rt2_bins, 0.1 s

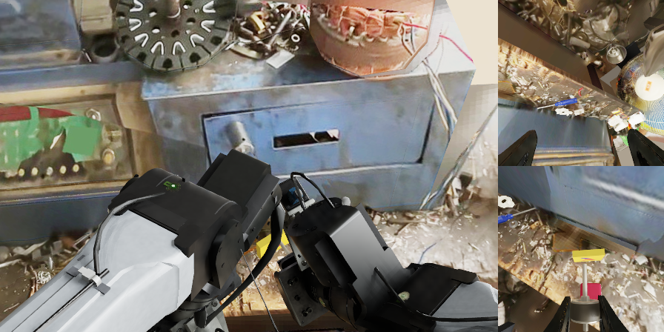R 286 -119 82, 68 16 -72, 23 -97 -1, 28. L 258 47 137, 28 29 -92, -42 89 15, 88. Camera -2 -4 712, 57 -13 -81, -30 -95 -6

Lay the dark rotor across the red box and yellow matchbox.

0 128 128 128 127 127 129 190 128 128 129 127 128 128 12
